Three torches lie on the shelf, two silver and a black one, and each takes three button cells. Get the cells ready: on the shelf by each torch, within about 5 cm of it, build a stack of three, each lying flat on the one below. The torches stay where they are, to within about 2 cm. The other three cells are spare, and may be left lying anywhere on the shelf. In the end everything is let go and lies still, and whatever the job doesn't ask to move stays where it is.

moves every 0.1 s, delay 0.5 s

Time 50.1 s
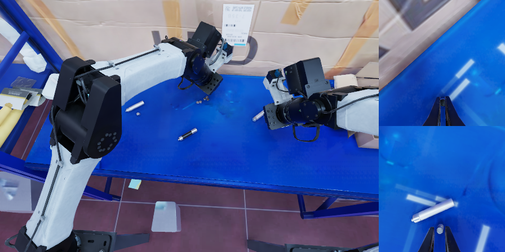C562 R555635328489588545597499525016 L513636360536587533566502425008

R516489485495496500500 L473473438503493498500
R508489490498496501500 L473474440504493497500
R503487495500496501500 L475486445503493497500
R501485499502497501500 L477498449503492497500
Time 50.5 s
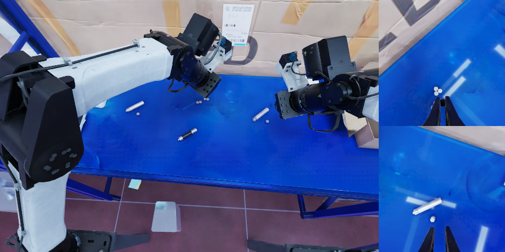C562 R563624328492589545597498522016 L508625342535588533567501425008

R500485500502498502500 L483513467503492497500
R500484501503498502500 L488524482503493498500
R500484502503499502500 L496521499504493497500
R501484502503499502500 L500516506504495496500
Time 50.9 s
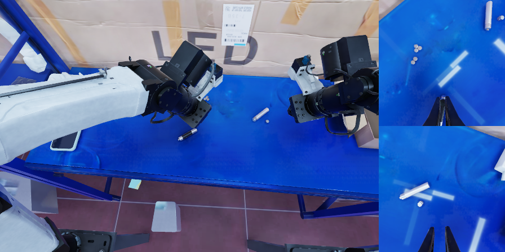C562 R567624324492592539597498524016 L500623322532589531569501427008

R501486502503499501500 L502509508504496496500
R500492501 L501506506503497497500
L500500505503498497500
R500502499 L499497504503498498500
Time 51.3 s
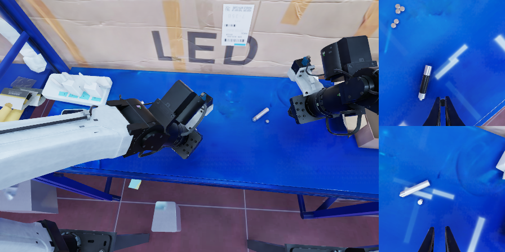C562 R567624323492592538597498525016 L494631307528591531572501431008

R500502499 L498497503503498499500
L497498502
L497498502
L496498501
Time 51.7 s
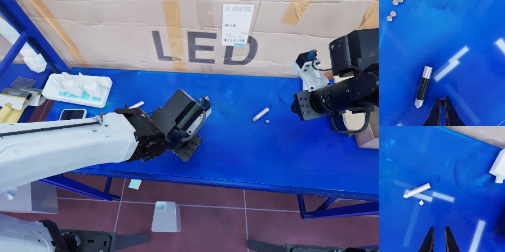C562 R567620324491591541597498526016 L495635309530590533574500432008

L497498501
L498496501
L500494502
L501494502
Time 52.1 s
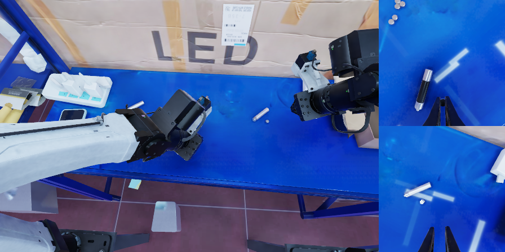C562 R567620324490591541597499526016 L495635309530589534574501433008

L501494501
L501495501
L500496501
hold
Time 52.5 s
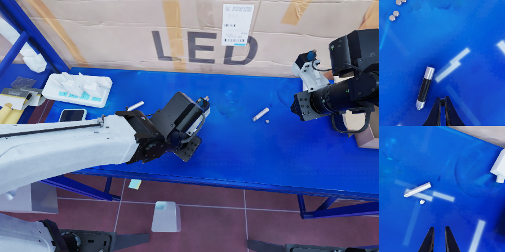C562 R567620324490591541597499526016 L494636309529589534575501434008

hold
hold
hold
L501506499
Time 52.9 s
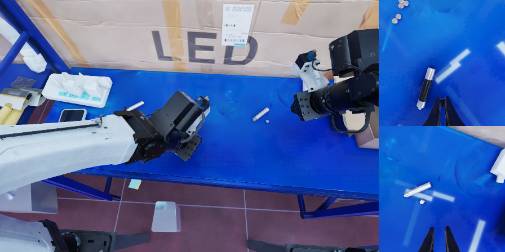C562 R567620324490591541597499526016 L494635309530589535575501434008

L501511499
L501514499
L502516500
L502517500
L502519499
L501520498
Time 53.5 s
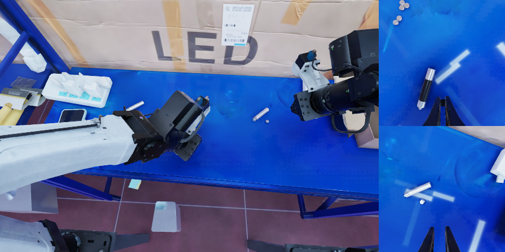C562 R567620324490591541597499526016 L494635309530588536575501434008

L501520498
L501517499
L501514499
L501511498
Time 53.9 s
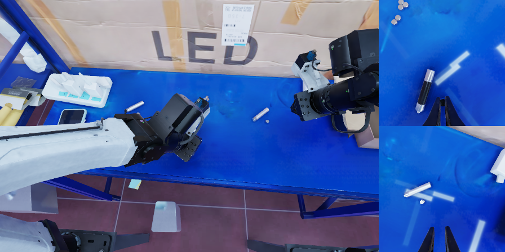C562 R567620324490591541597499526016 L495636310531588537575501434008

L500511498
L500511498
L499510498
L500506499
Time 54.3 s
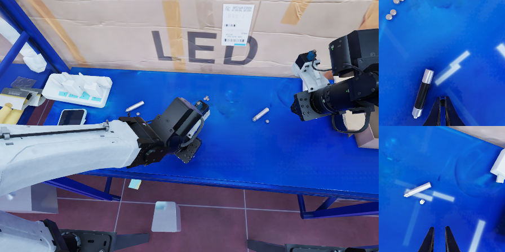C562 R567620324490591541597499526016 L495639310531588537575501434008

L500503499
L499503499
L499502499
L499502498
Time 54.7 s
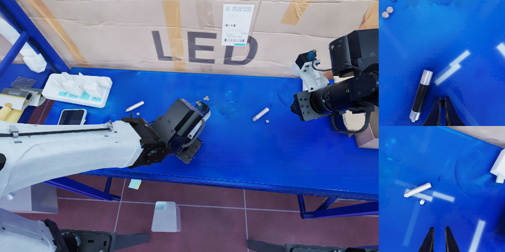C562 R567620324490591541597499526016 L495641309530588536575501434008

L499502498
L499502498
L499502498
L499502498
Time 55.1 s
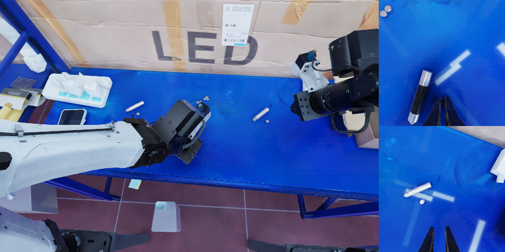C562 R567621324490591541597499526016 L495641310530588537575501434008

L499502498
L499502498
L499502498498501501510
L499502499498501501510
L498502499499500501507
L497502499
L497502498
L496502499
L500489503503499498500
L504477507506499495500
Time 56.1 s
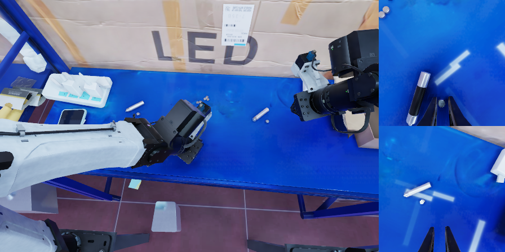C562 R567621324490591541597499526016 L496641310531588536575501434017

L507464508509499492500
L508453510511499490500
L510447523509506491500
L511447535506513494500
L512455552503522499500
L512463563501529502500
L511480563498535505500
L509490558496539507500
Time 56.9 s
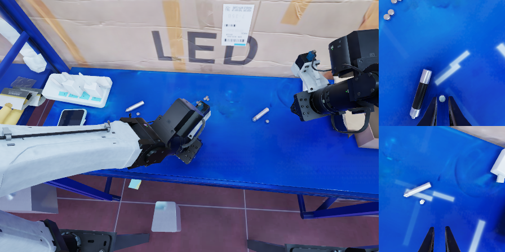C562 R567621324490591541597499526016 L495638309532587537575501433017

L508501545496538506500
L507508533497536505500
L505513512498530503500
L504514501499525501500
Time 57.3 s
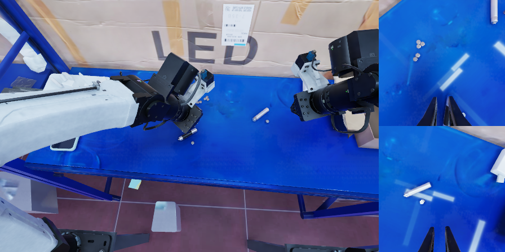C562 R567621324490591541597499526016 L498627331536588531562502421017

L504505497500518499500
L507495503503513497500
L508487509505508495500
L508484511506505494500
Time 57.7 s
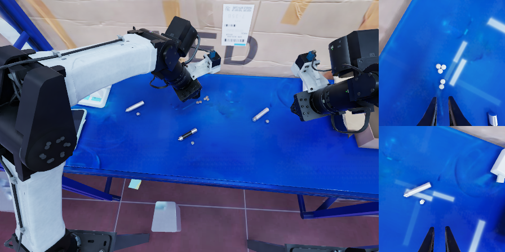C562 R567621324490591541597499526016 L500633347535593514535500406017

L508484511505504494500
L508484511505503494500
L508484511505502494500
L508485511505502494500
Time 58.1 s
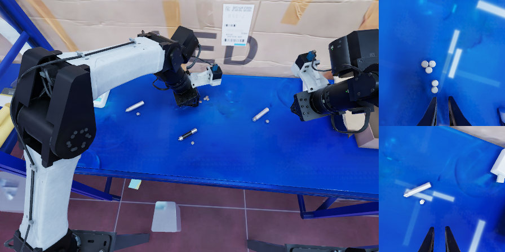C562 R567621324490591541597499526016 L499639344533594504523497403017

L506486510504501495500
L506488508504501496500
L505491506503501497500
L503494503502501498500
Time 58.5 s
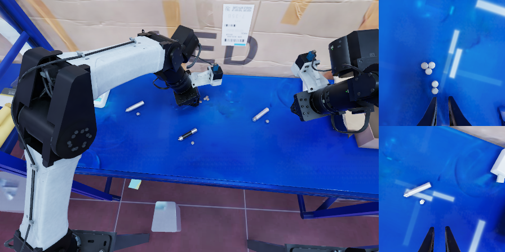C562 R567621324490591541597499526016 L499638344533594504521497402017

L502495502
L501496501
L500497501
L500497501
